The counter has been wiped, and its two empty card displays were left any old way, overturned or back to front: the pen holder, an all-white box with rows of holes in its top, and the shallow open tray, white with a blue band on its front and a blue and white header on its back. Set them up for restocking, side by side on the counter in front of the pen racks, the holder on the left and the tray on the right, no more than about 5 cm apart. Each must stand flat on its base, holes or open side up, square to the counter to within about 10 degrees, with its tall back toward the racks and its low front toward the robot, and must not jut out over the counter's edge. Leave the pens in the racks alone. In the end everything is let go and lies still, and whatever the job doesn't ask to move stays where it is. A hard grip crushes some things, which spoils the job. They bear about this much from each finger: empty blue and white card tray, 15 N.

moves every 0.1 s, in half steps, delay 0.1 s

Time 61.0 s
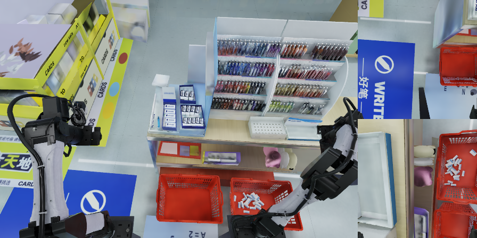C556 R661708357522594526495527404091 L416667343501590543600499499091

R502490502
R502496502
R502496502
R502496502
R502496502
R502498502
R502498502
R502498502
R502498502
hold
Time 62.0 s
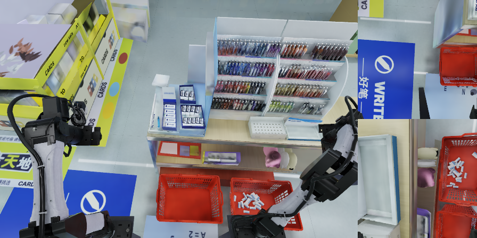C556 R661706358523594527496529404091 L416667343501590543600499499091

hold
hold
hold
hold
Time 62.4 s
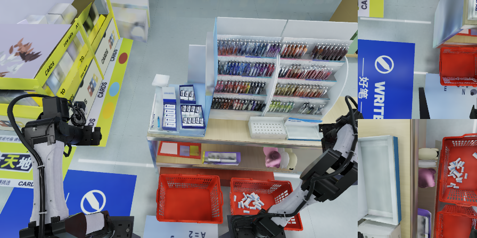C556 R662705358523593527496529404091 L416667343501590543600499499091

hold
hold
hold
hold
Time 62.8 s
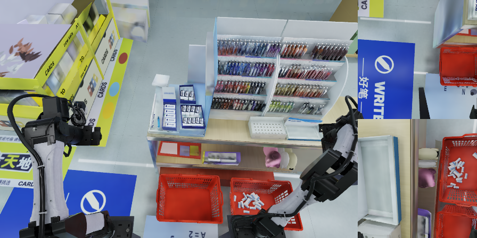C556 R662705358523593527496529404091 L416667343501590543600499499091

hold
hold
hold
hold
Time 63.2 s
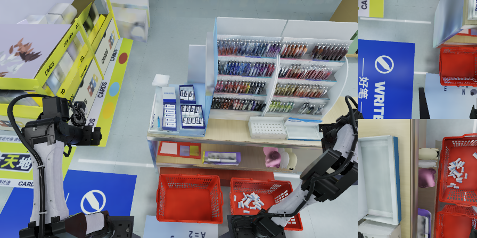C556 R662705358523593527496529404091 L416667343501590543600499499091

done
